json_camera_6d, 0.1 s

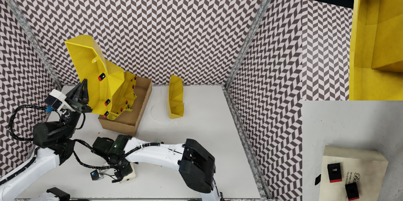R -133 296 755, -15 58 80, -45 -76 47, 28. L -221 -60 575, 39 -92 -8, 89 40 -23, 3. Camera 870, 0 -64 -77
{"right": {"position": [-0.133, 0.296, 0.755], "rotation": [-0.883, 0.288, -0.371, -0.447, -0.759, 0.473], "gripper": 0.028}, "left": {"position": [-0.221, -0.060, 0.575], "rotation": [-0.238, -0.021, -0.971, 0.890, 0.397, -0.227], "gripper": 0.003}}

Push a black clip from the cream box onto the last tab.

{"right": {"position": [-0.135, 0.306, 0.753], "rotation": [-0.850, 0.349, -0.394, -0.512, -0.721, 0.467], "gripper": 0.028}, "left": {"position": [-0.221, -0.060, 0.575], "rotation": [-0.238, -0.020, -0.971, 0.890, 0.397, -0.226], "gripper": 0.000}}
